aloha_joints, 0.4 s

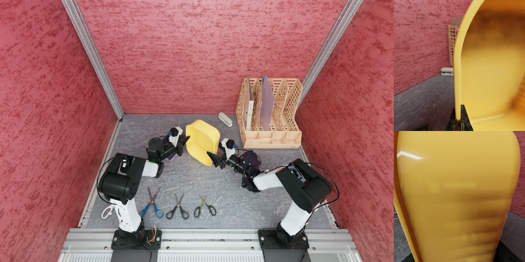R joints 32 102 32 70 -20 3, 349 -21 179, 62 79 0, 79 -62 -4, 65. L joints -13 104 39 64 36 0, 416 102 180, 64 -76 -2, -76 -65 1, 4. Camera -124 65 892, 63 -1 -78, 0 -100 1
[-0.235, 1.824, 0.677, 1.124, 0.632, 0.002, 0.04, 0.552, 1.777, 0.554, 1.220, -0.357, 0.046, 0.70]

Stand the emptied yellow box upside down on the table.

[-0.236, 1.818, 0.676, 1.121, 0.631, 0.003, 0.21, 0.554, 1.780, 0.550, 1.226, -0.346, 0.046, 0.54]
